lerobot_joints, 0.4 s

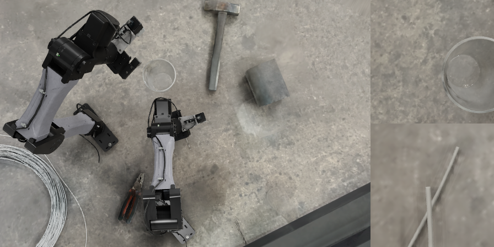R joints 53 108 68 -41 28 73, 278 11 43, 44 -18 -88, -38 -92 0, 2. L joints 11 77 98 -84 5 10, 274 273 313, 45 1 -89, 0 -100 0, 92. Camera 241 -27 1134, 3 4 -100, 76 -65 0
{"right_j1.pos": 52.5, "right_j2.pos": 107.8, "right_j3.pos": 68.3, "right_j4.pos": -41.3, "right_j5.pos": 27.9, "right_j6.pos": 72.6, "right_grip.pos": 3, "left_j1.pos": 11.3, "left_j2.pos": 76.8, "left_j3.pos": 98.5, "left_j4.pos": -84.5, "left_j5.pos": 5.5, "left_j6.pos": 10.1, "left_grip.pos": 100}

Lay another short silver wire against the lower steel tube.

{"right_j1.pos": 52.7, "right_j2.pos": 106.7, "right_j3.pos": 69.3, "right_j4.pos": -44.3, "right_j5.pos": 29.4, "right_j6.pos": 73.1, "right_grip.pos": 0, "left_j1.pos": 11.3, "left_j2.pos": 76.8, "left_j3.pos": 98.5, "left_j4.pos": -84.5, "left_j5.pos": 5.5, "left_j6.pos": 10.1, "left_grip.pos": 100}
